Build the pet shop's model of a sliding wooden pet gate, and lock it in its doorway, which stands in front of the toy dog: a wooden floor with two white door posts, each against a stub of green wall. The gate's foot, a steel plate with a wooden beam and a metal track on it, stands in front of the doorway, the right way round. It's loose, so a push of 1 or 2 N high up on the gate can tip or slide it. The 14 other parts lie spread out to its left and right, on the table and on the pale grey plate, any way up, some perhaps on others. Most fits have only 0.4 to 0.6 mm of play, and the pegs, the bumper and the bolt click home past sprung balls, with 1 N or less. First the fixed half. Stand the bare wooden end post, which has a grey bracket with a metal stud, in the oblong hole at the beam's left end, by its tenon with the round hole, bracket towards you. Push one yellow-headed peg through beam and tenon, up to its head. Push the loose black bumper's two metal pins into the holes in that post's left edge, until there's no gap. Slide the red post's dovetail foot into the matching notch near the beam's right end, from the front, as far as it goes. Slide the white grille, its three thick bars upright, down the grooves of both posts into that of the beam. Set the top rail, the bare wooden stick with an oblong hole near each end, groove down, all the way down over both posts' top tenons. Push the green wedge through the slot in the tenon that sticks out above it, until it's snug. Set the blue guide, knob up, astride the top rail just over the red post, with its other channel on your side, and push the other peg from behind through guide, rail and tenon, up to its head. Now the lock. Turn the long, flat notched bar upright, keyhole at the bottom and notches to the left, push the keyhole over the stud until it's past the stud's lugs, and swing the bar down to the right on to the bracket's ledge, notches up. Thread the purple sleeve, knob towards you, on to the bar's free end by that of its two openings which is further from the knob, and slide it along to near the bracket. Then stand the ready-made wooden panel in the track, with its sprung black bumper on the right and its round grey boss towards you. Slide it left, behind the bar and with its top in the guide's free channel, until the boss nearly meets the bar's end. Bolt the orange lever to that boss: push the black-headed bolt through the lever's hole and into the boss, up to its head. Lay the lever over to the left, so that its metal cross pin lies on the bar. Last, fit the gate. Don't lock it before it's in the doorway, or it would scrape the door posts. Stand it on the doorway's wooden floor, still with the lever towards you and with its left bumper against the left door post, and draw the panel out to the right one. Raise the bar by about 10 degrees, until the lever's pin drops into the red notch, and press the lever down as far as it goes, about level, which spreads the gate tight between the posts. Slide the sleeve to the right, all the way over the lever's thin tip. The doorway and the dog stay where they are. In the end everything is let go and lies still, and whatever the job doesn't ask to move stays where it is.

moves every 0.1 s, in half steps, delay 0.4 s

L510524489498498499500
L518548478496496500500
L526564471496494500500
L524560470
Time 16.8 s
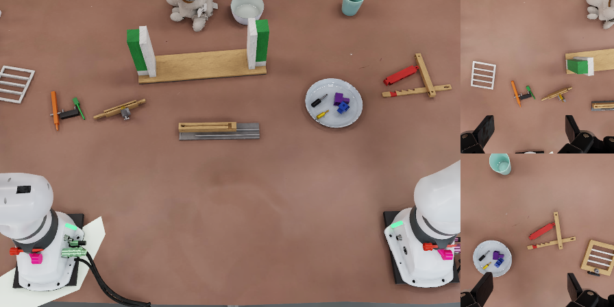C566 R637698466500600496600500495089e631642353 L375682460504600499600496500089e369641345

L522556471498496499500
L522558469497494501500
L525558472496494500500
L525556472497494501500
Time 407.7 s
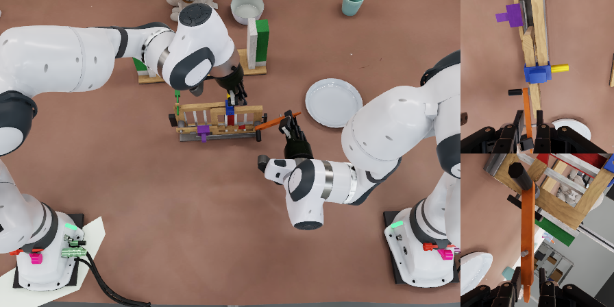C566 R540769404493524597437424515025e595646333 L503753406528596501503498600020e395645341

R470478496502492465500 L432490510499508506500
R470480496502492465500 L434490511500508504500
R469484495503492463500 L434492511500508504500
R468486497501492462500 L430494510502506505500
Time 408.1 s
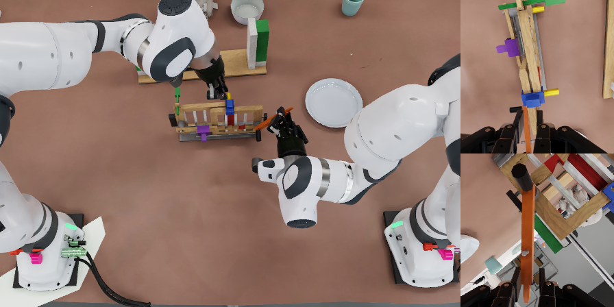C566 R535764403493525597418444509025e597645332 L489750408524597501508497600020e388642338

R465490498502492465500 L432494510502506505500
R465492498502492465500 L433496509500508504500
R464498495503492463500 L431500512500508504500
R464498495503494463500 L433500513502508505500
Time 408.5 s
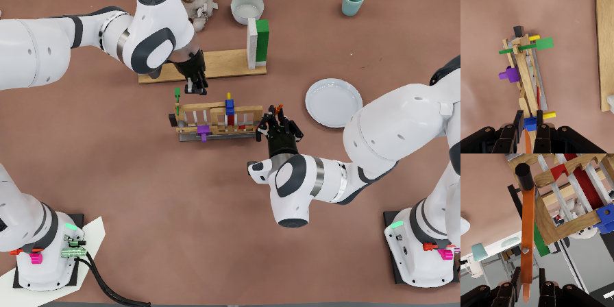C566 R528760403493525597405468502025e597645332 L475749411520598500513497599020e381640335

R463500497502494465500 L434500511502508505500
R463500497500492464500 L433502509500508504500
R465504498501492462500 L431504512500506504500
R464506495500492464500 L434506511500506504500
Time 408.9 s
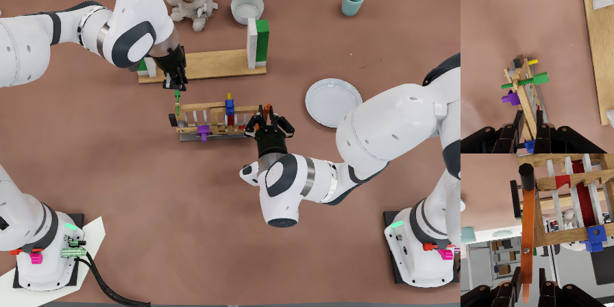C566 R521759402493524597400494495025e595647332 L461749414516599500518497598020e376639332

R464510495502492465500 L435506510502508505500
R464510495503492463500 L435508510502508505500
R465514498503492463500 L434512511500508504500
R465516498502492465500 L435512510500508504500
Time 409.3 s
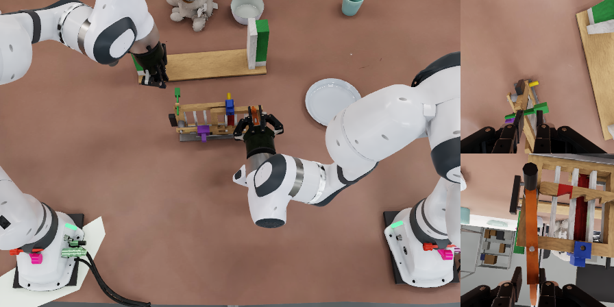C566 R514759402494525597403520488025e590649333 L448750417512599500523498597020e371638329

R468518497502492465500 L436514512500506504500
R468518497503492463500 L437516509502506505500
R468522497503492463500 L438522511502508505500
R470524498503492463500 L440528512503508504500
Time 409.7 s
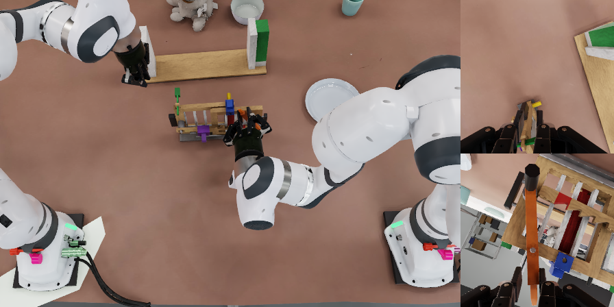C566 R506762402494525597412545483025e585652334 L434752419508600499529498596020e368638327

R472526497502492465500 L444534510501506503500
R472526497502492465500 L444538510501506503500
R474528498503492463500 L447538511500506504500
R478530500503492463500 L448540514500506504500
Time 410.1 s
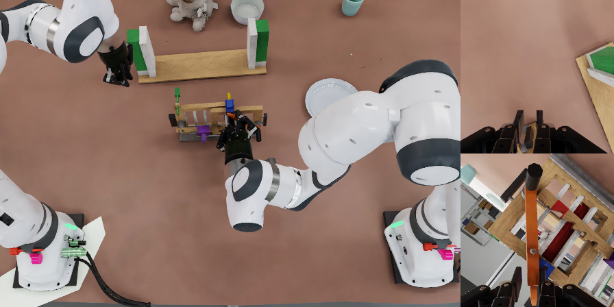C566 R500766401494525597429567478025e580657335 L421757422504600500533499594020e366638327

R480530499504490466500 L471522508
R482530500503490468500 L492508503
R485528499502492470500 L505496498
R487528500500494473500
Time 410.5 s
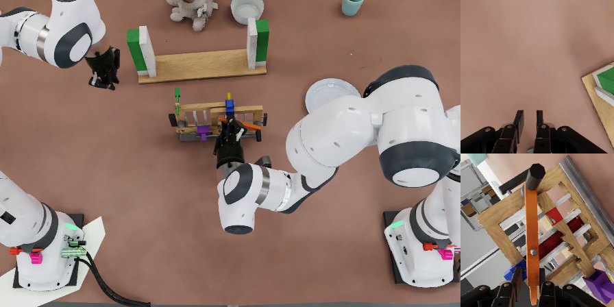C566 R495772401495525597451584475025e574661336 L409764424500600500537500593020e366638329

R489524499501496476500
R493522501502496479500
R494520499503496481500
R496518498502496483500
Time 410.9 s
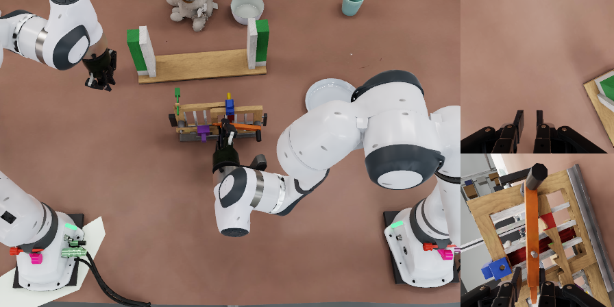C566 R492778400494525597472593474025e570666337 L408765424500600500538500593020e366638330

R496510498501498489500
R497506501502498492500
R497510501501498489500
R498514499501496489500
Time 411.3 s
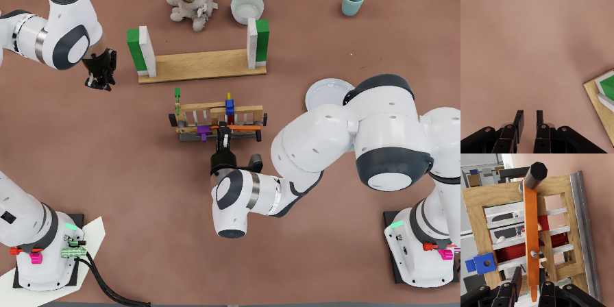C566 R492783400495525597487596474025e568669337 L408765424500600500538500593020e366638330

R496512500501496489500
R497510501501498489500
R497512501501498489500
R498510499501498494500
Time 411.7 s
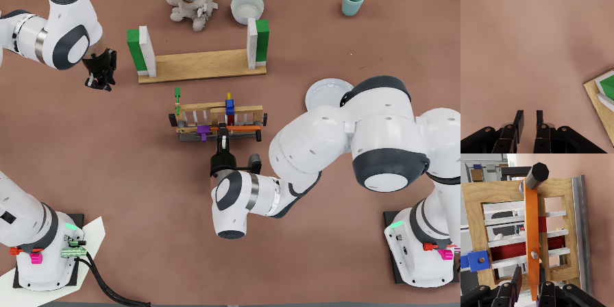C566 R491785400495525597494596475025e567670337 L408765424500600500538500593020e366638330

hold
hold
hold
hold
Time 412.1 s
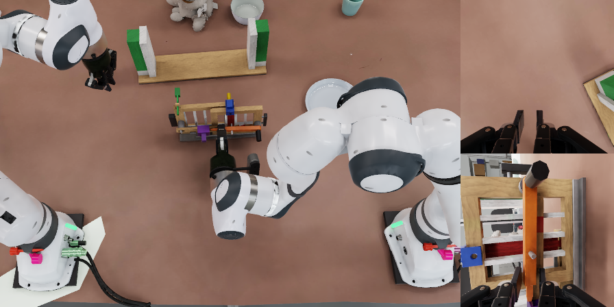C566 R491787400495525597500597475025e566671337 L408765424500600500538500593020e366638330

R501494480 L525486495501496498532
R502490461 L550472489500492496532
R513482444499504502500 L568466485499490493530
R522480444498508504500 L564474488498488495520
R545478469495518511500 L562482489498488495510
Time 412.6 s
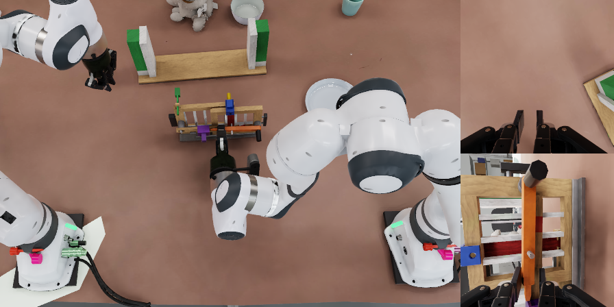C566 R491787400494525597500597475025e566671336 L409765424501600500537500593022e366638329

R564478490491526518500 L567484487498488495500
R572478500488528519500 L569488488498488495500
R569480497488528519500 L569492488498488495500
R565482495490528520500 L569494488498488495500
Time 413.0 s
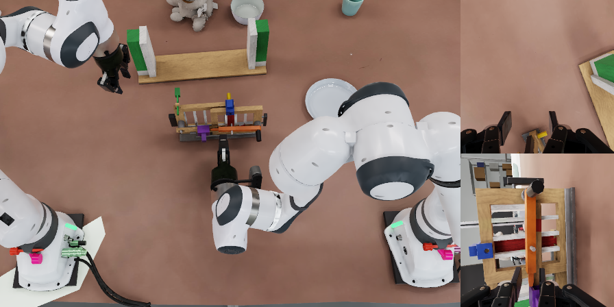C566 R494783390497526597496597474025e568668333 L422759421505600500530498595052e366638328

R562482498490528520500 L568494490499488493500
R557484502490528520500 L568496490499488493500
R553486502490530520500 L571496489499488493500
R547488501493530519500 L572500487500488496500
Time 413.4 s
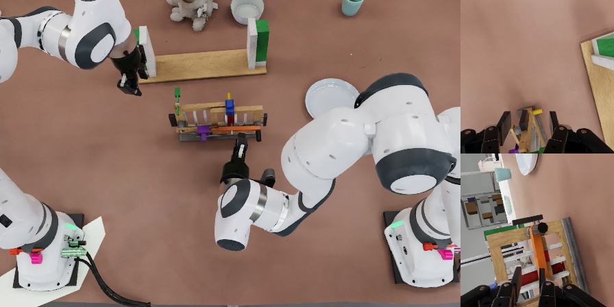C566 R509778389515534593474592470025e575661334 L437756417511599499521499598052e369638329

R542490501495530520500 L572500490500488496500
R541488503495530520500 L571504489498488495500
R543488504494530521500 L570504490499490493500
R540490505494528521500 L571506489499490493500
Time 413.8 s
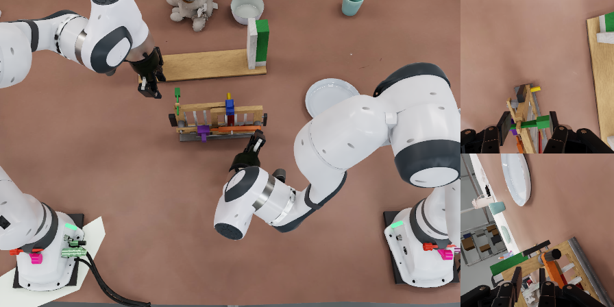C566 R520775390528543586455585473025e581656335 L451755414516599500512498599052e373639330

R538492504495528520500 L572508487499488493500
R521496502497516510500 L543506495499492497500
R517496502497516510500 L535510497499494497500
R520496501498518513500 L536510496499492497500
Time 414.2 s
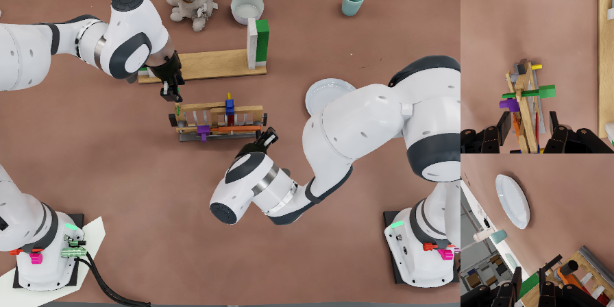C566 R528772391539551577437575482025e585653336 L466755411520598501504498600052e378639333

R522494505496520512500 L547514492500492496500
R512496504499510506500 L530510497
R510500498500508504500 L517506502
R509500500499508506500 L518506500499496497500
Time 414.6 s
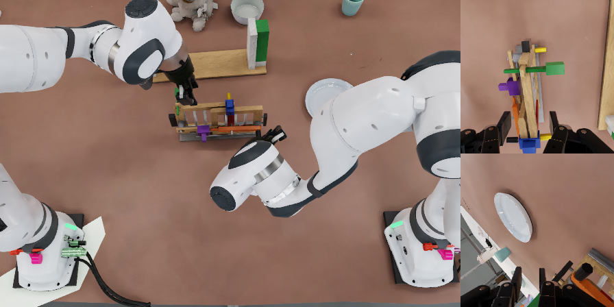C566 R533772392544556570428569491025e588650336 L474757409523597501498499600052e382640335

R511498501499510506500 L522510496
R508496502499508506500 L521512497
R507500499498506504500 L516508499500498500500
R509500500498506504500 L518506500
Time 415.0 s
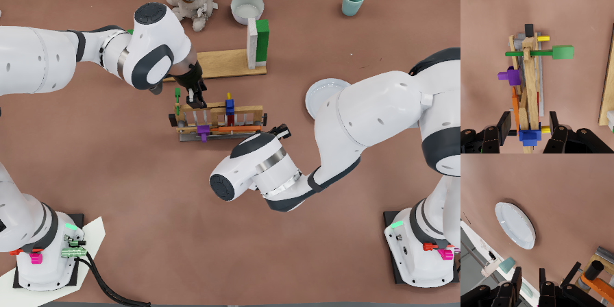C566 R535771392547558566424565496025e590649336 L479758409525597502495500600052e385641336

R508498502498506504500 L516508499501496498500
R508498502500506504500 L516508499
R504500500 L509506500
L504504500
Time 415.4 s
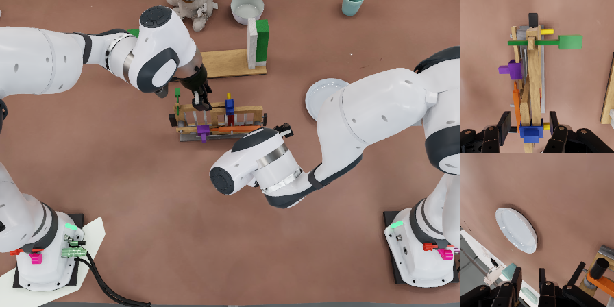C566 R537770393548560564422562500025e592649337 L483760408525597502494500600052e386642337

L504502502
L504502502
hold
hold
